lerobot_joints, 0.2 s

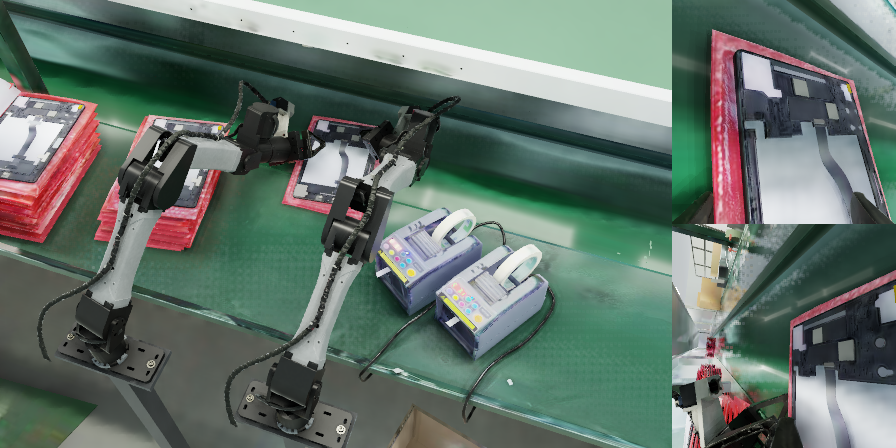R joints -6 150 121 -10 -57 40, 633 -114 84, 51 79 -35, 6 -43 -90, 0. L joints -12 138 91 12 16 -34, 599 11 32, 72 -44 -54, -5 -81 59, 78. Camera -379 -421 1203, 55 21 -81, 33 -94 -1
{"right_j1.pos": -5.7, "right_j2.pos": 150.1, "right_j3.pos": 121.4, "right_j4.pos": -10.4, "right_j5.pos": -56.7, "right_j6.pos": 39.6, "right_grip.pos": 0, "left_j1.pos": -12.4, "left_j2.pos": 137.8, "left_j3.pos": 91.4, "left_j4.pos": 12.2, "left_j5.pos": 15.5, "left_j6.pos": -34.2, "left_grip.pos": 83}

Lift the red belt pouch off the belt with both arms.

{"right_j1.pos": -7.1, "right_j2.pos": 149.5, "right_j3.pos": 121.7, "right_j4.pos": -13.5, "right_j5.pos": -53.1, "right_j6.pos": 37.8, "right_grip.pos": 0, "left_j1.pos": -12.8, "left_j2.pos": 136.7, "left_j3.pos": 89.8, "left_j4.pos": 11.1, "left_j5.pos": 15.8, "left_j6.pos": -35.4, "left_grip.pos": 84}
